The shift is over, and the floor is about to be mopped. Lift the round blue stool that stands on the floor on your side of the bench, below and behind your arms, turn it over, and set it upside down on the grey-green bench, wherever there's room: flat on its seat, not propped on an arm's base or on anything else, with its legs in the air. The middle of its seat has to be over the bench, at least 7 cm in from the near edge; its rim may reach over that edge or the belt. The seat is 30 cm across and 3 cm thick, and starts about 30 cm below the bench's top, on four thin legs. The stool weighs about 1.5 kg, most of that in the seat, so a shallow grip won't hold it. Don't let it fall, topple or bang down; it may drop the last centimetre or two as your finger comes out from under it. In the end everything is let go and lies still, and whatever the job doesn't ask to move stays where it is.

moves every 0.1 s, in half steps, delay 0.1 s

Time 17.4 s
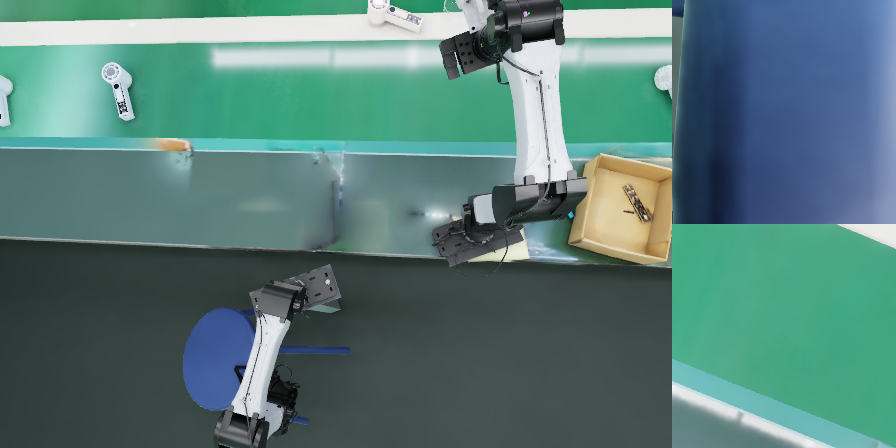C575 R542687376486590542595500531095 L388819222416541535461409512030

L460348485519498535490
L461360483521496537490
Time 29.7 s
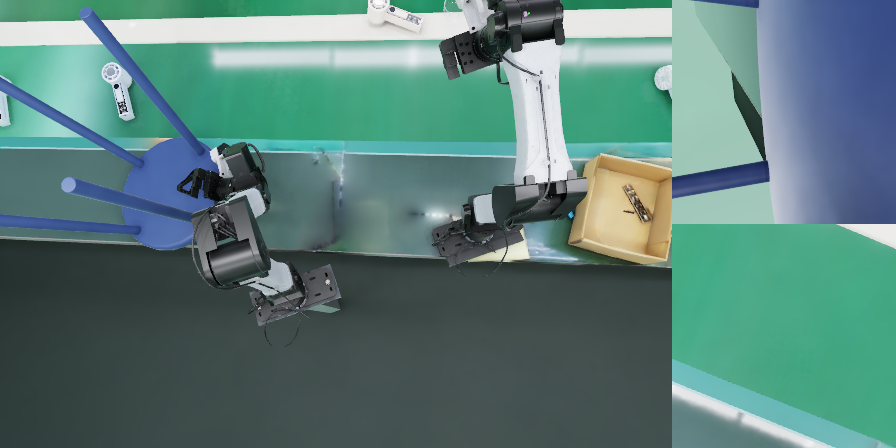C575 R542687376486590542595500531095 L383740331407535507535594495094

L513524517499514485500
L511518517499512487500
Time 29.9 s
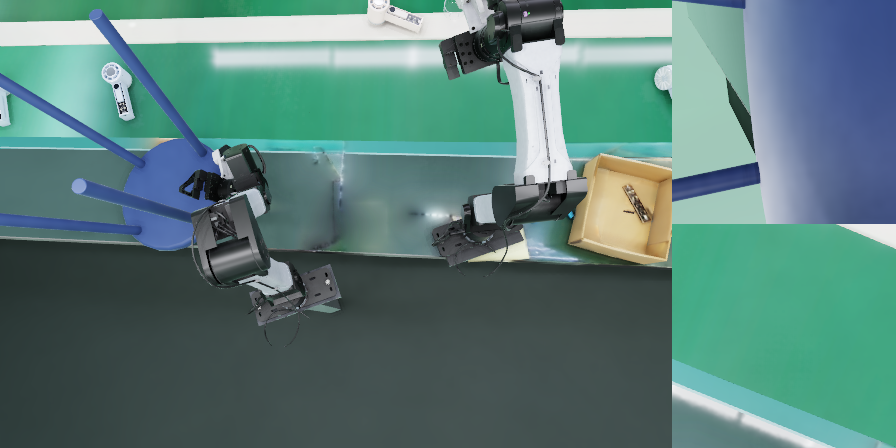C575 R542687376486590542595500531095 L383742331407537508537593495094

L509514514500510490500
L506510510499508494500
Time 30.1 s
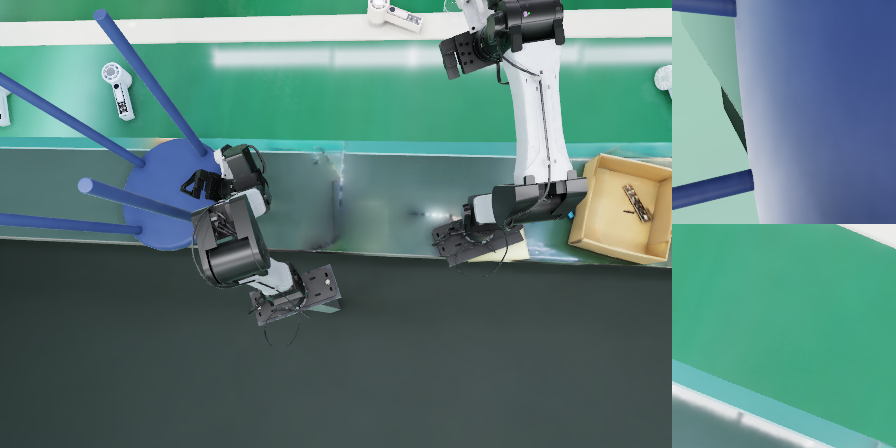C575 R542687376486590542595500531095 L384743332409539510539592494094

L505504507
hold
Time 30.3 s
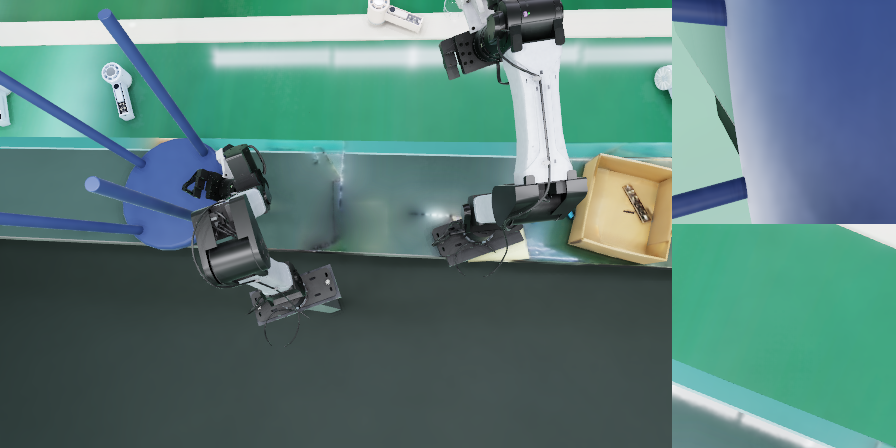C575 R542687376486590542595500531095 L384744333410542512541591494094

hold
hold
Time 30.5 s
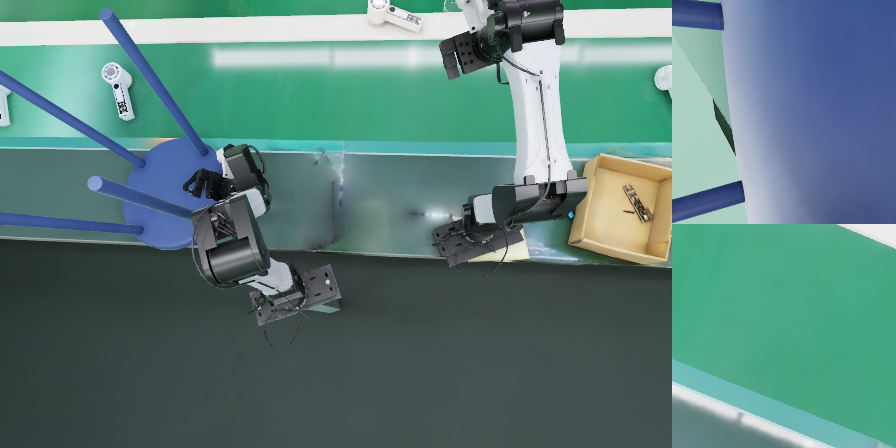C575 R542687376486590542595500531095 L385744333410542513542591494094

hold
hold
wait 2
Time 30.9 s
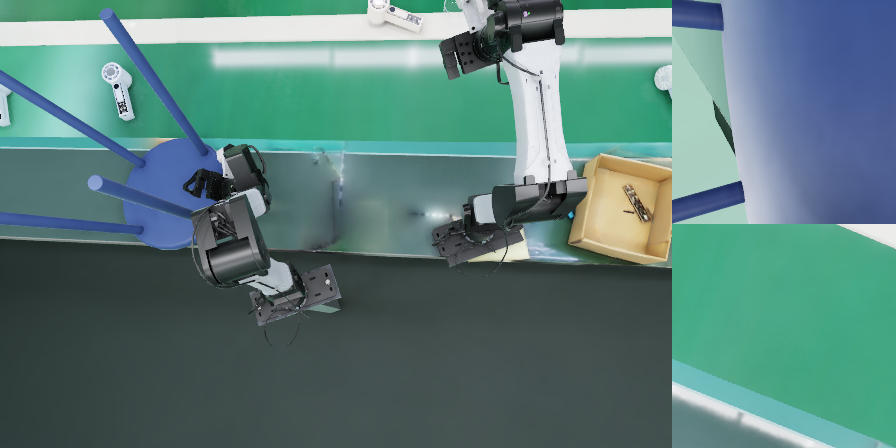C575 R542687376486590542595500531095 L385745333410542513542591493094

hold
hold
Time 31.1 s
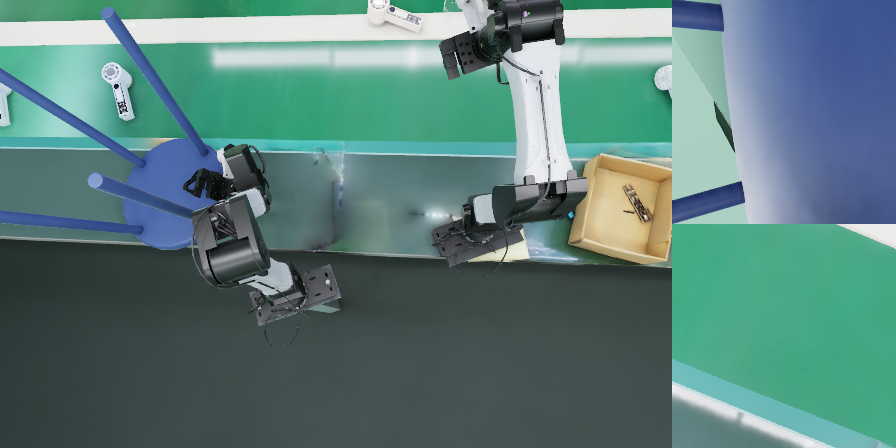C575 R542687376486590542595500531095 L385744333410542513542591493094

hold
L509498496500498500500
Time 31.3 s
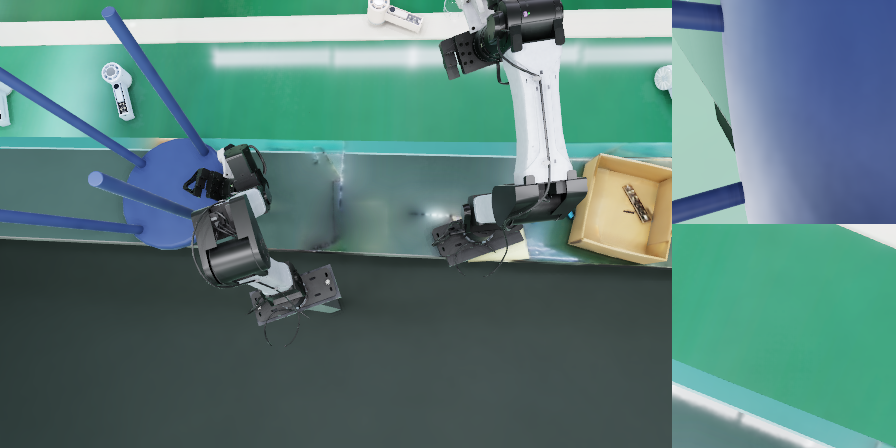C575 R542687376486590542595500531095 L385744333410542513542591492094

L522498494
L539500490499498496500
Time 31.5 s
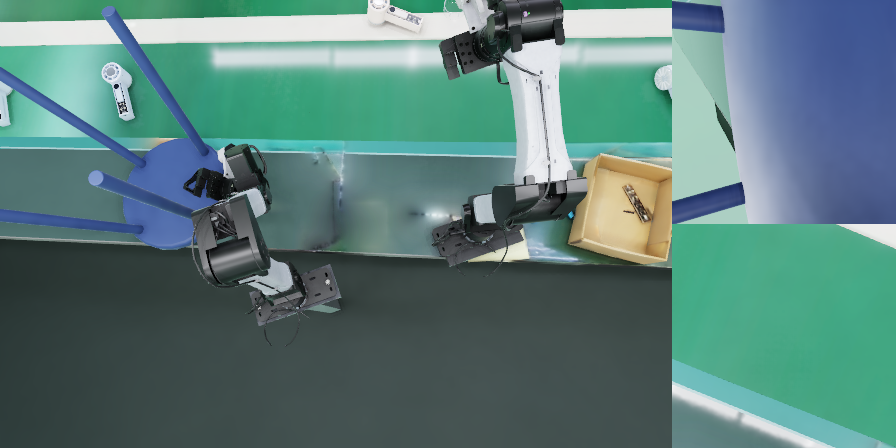C575 R542687376486590542595500531095 L386744334410542513541591492094

L549500484499496494500
L554496479500494492500
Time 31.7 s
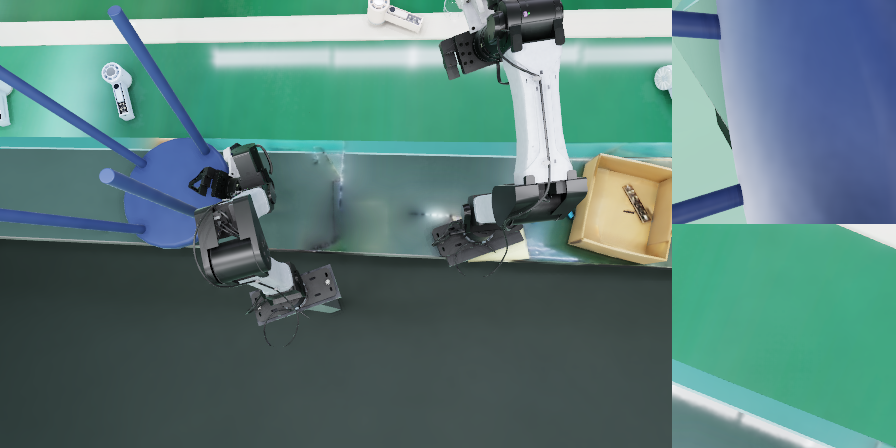C575 R542687376486590542595500531095 L389745334411543515542590491094

L552494477500492492500
L552488478502490492500
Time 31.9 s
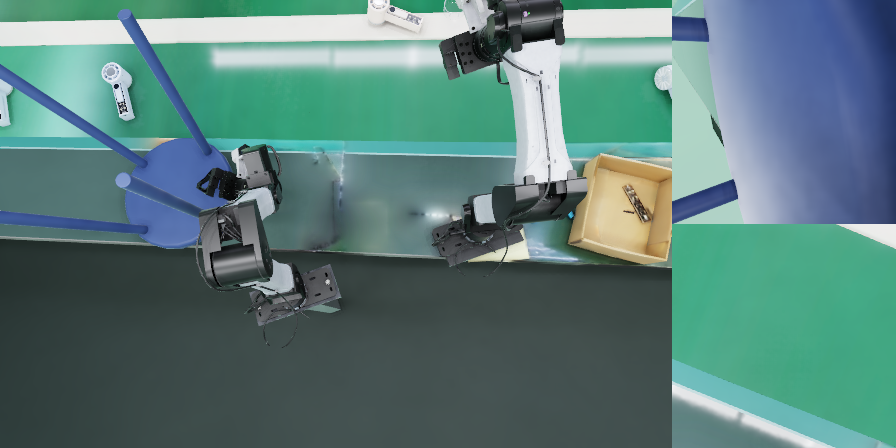C575 R542687376486590542595500531095 L394746333412546515544589489095

L551484480501488494500
L554468477504486493500
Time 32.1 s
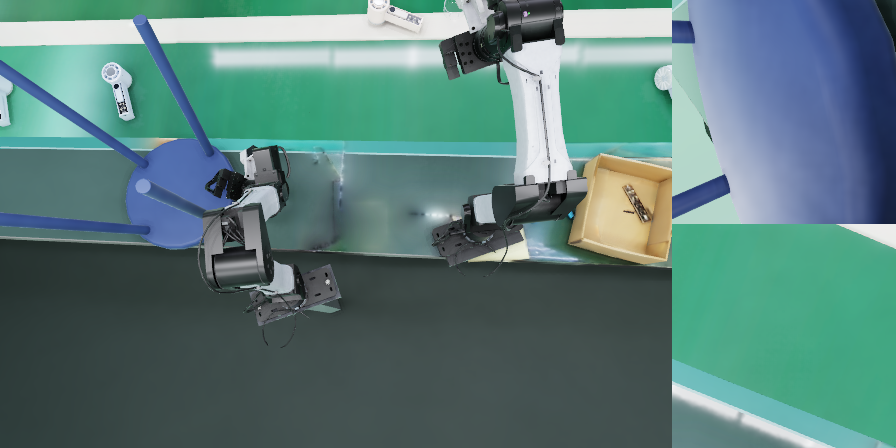C575 R542687376486590542595500531095 L399746333414548516546588489094

L561470466497488487500
L555472444481490482500
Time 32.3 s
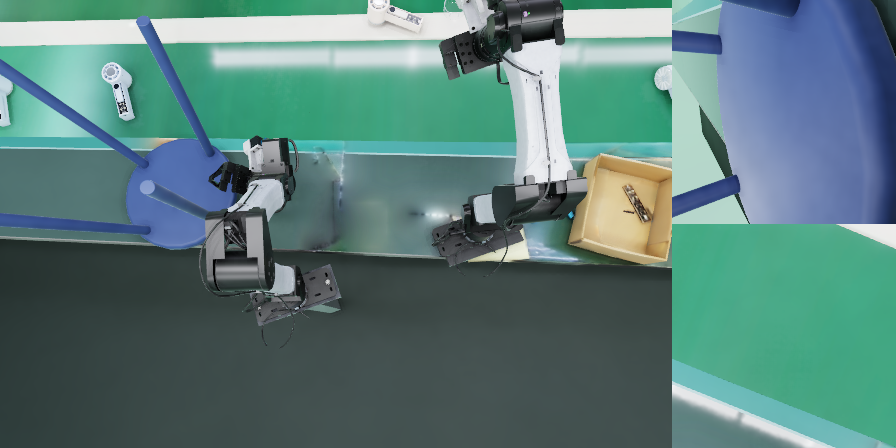C575 R542687376486590542595500531095 L404740337413546520546589497094

L545464436474490478500
L530450435470490477500
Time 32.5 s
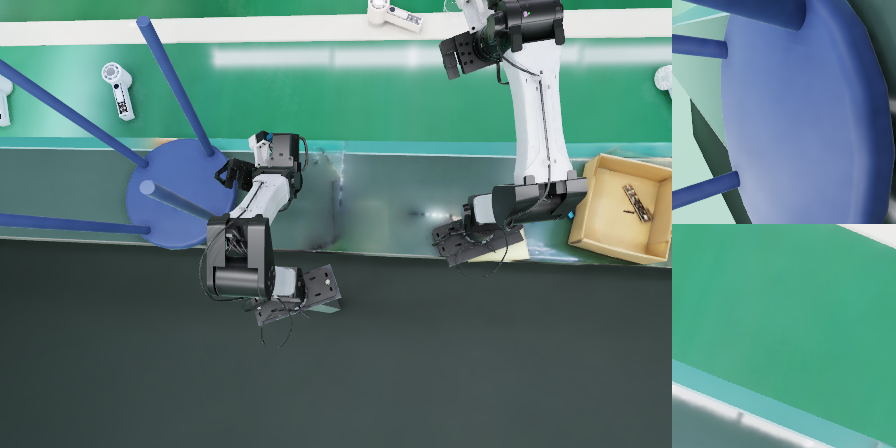C575 R542687376486590542595500531095 L409736337415548521549587500094

L526446436471492475500
L516478436468494479500
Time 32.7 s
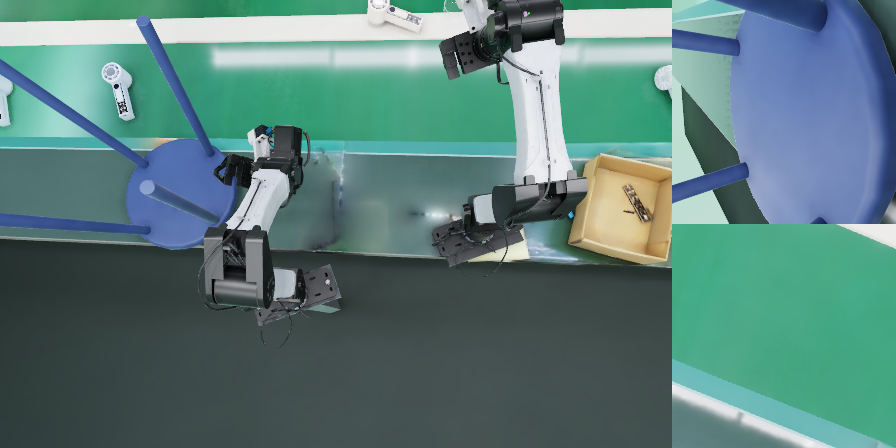C575 R542687376486590542595500531095 L411729337416550521552586502094

L509508439465494484500
L506532442464496486500
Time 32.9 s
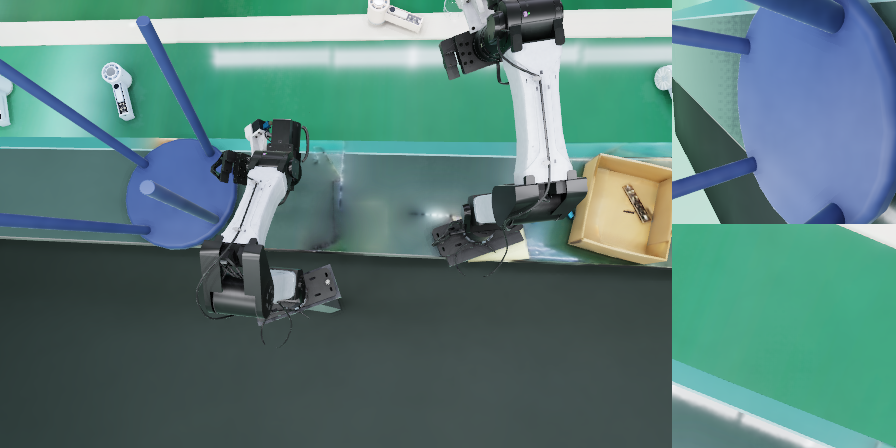C575 R542687376486590542595500531095 L412724336417552520554584502094

L506532452468496489500
L505530458472496488500
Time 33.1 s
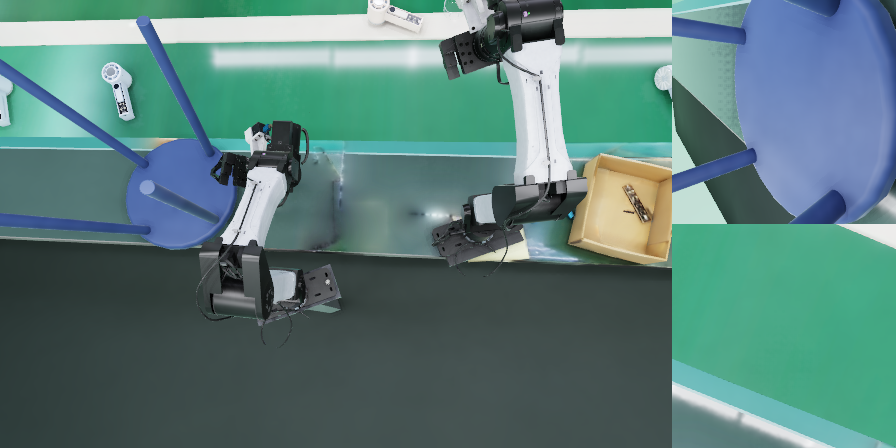C575 R542687376486590542595500531095 L412724334418554518554584499094

L506528462475496491500
L505524466477498491500
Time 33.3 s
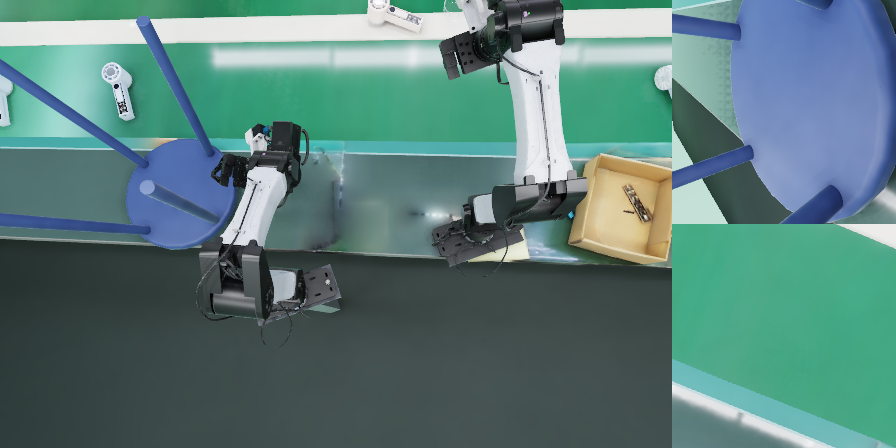C575 R542687376486590542595500531095 L412725333418555517556583498094

L502518472481498494500
L499510477484498497500
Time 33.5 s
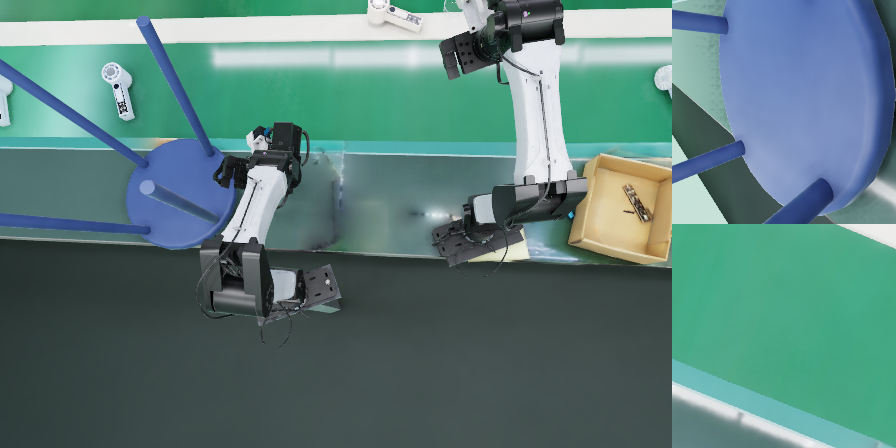C575 R542687376486590542595500531095 L413726332420558515558581496094

L498506483488498499500
L498502489492500500500
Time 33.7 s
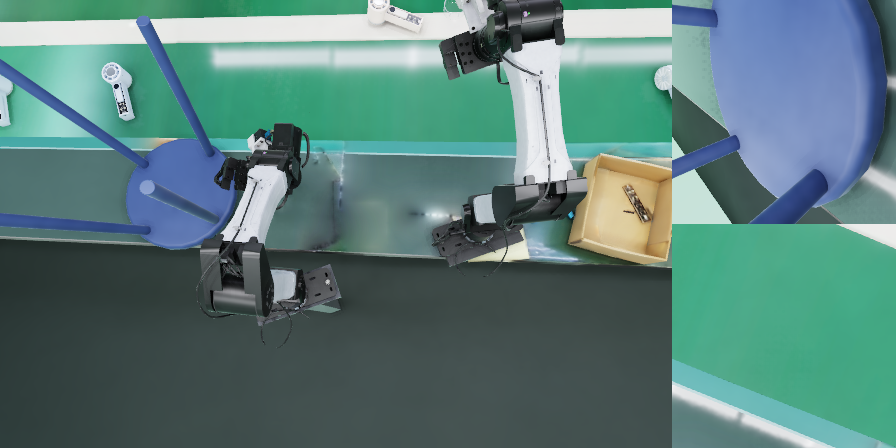C575 R542687376486590542595500531095 L413727331420559513559580493094

L497498495
L498498500
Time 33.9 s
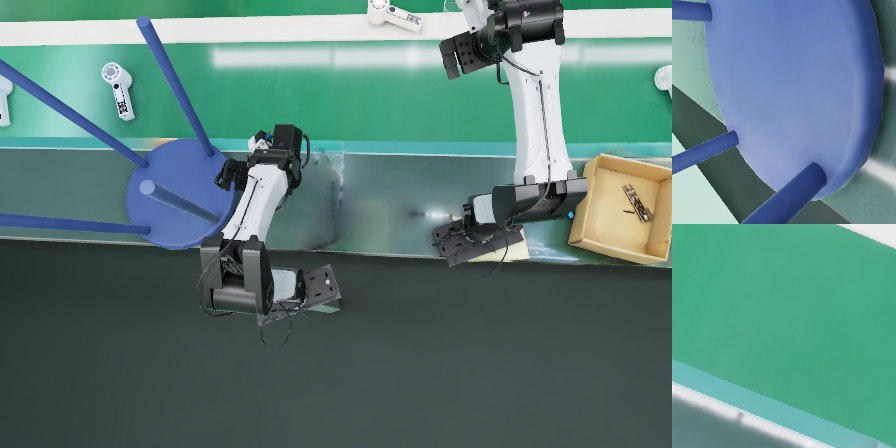C575 R542687376486590542595500531095 L413728330421560511559580491094

hold
hold
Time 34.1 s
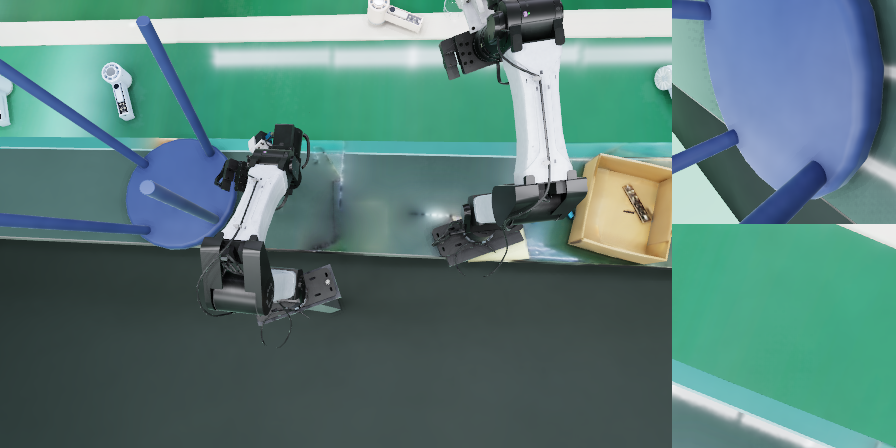C575 R542687376486590542595500531095 L413728330421560511559580491094

hold
hold
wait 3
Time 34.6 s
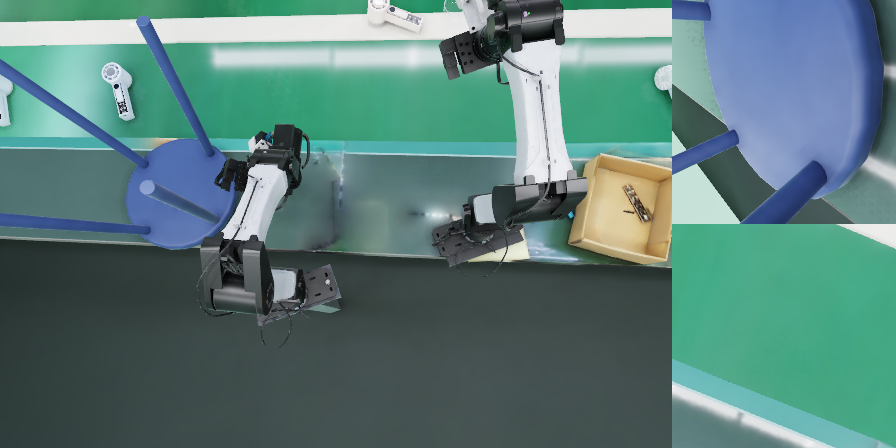C575 R542687376486590542595500531095 L413728330421560511559580491094

hold
hold
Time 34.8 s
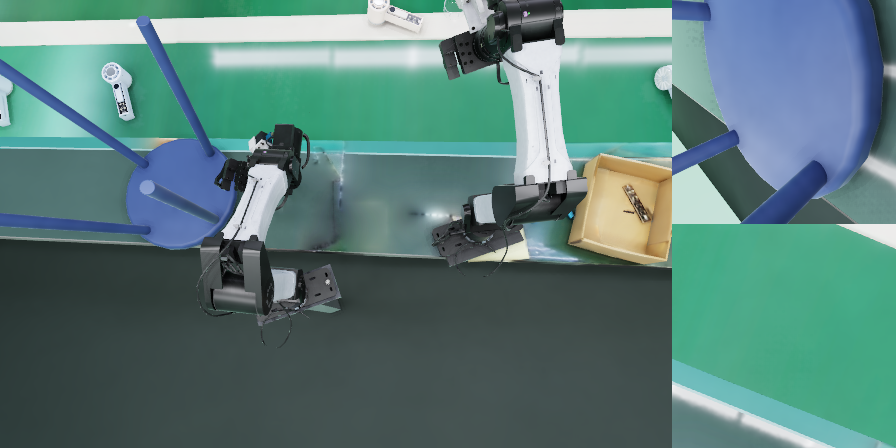C575 R542687376486590542595500531095 L413728330421560511559580490094

hold
hold
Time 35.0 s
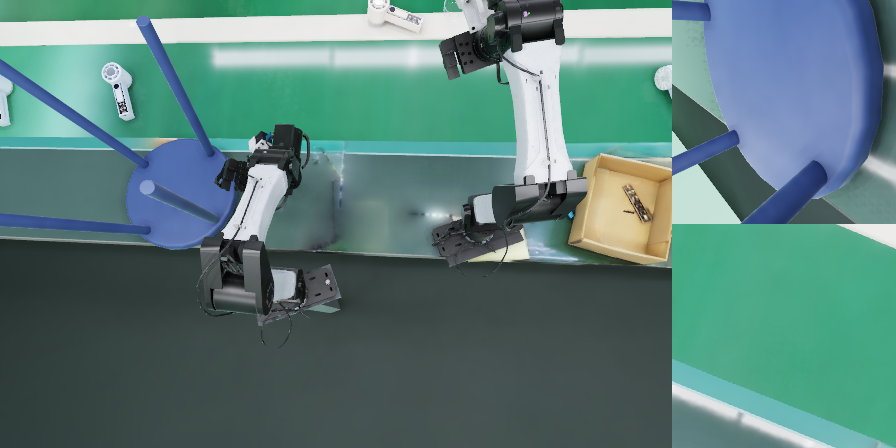C575 R542687376486590542595500531095 L413728330421560511559580490094

hold
hold
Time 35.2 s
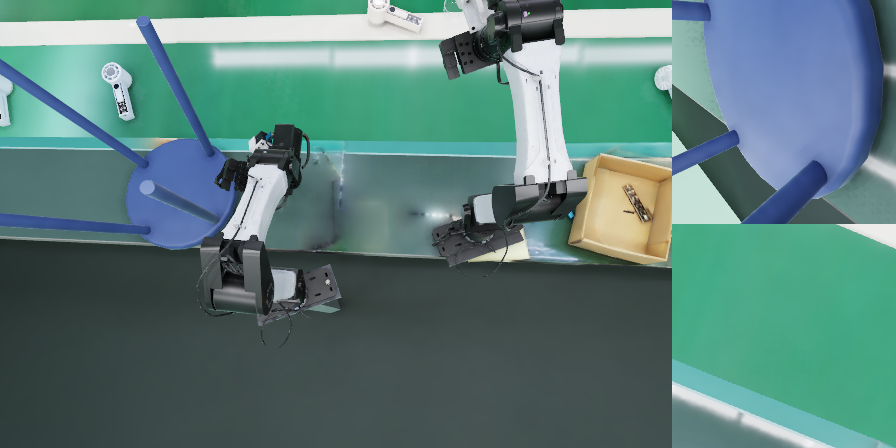C575 R542687376486590542595500531095 L413728330421560511559580490094

hold
hold
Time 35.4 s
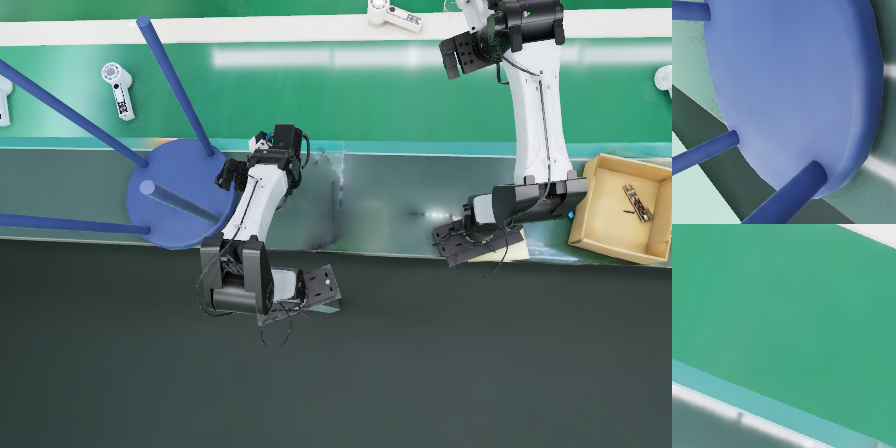C575 R542687376486590542595500531095 L413728330421560511559580490094

hold
hold
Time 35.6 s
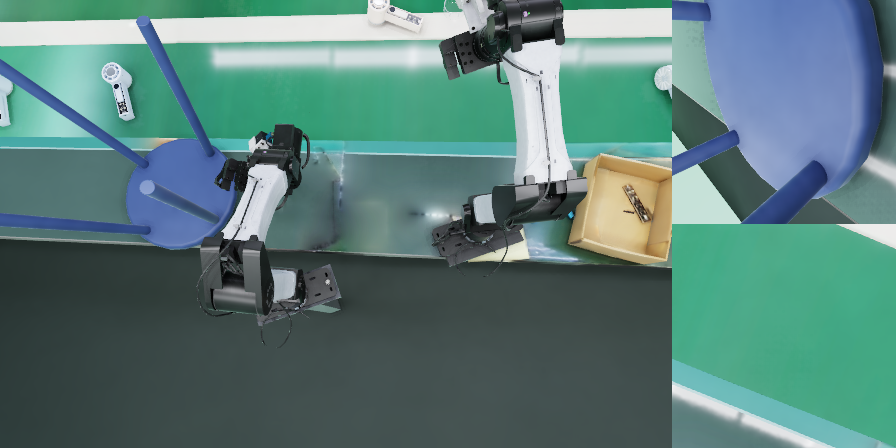C575 R542687376486590542595500531095 L413728330421560511559580490094

hold
hold
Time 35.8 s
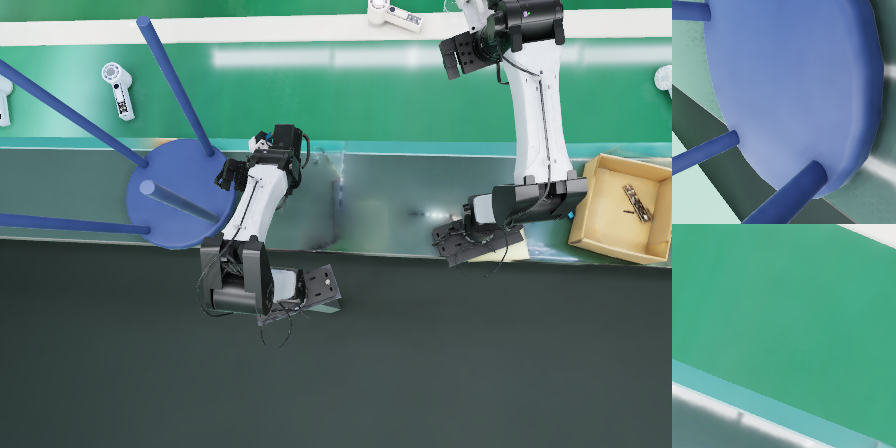C575 R542687376486590542595500531095 L413728330421560511559580490094

done
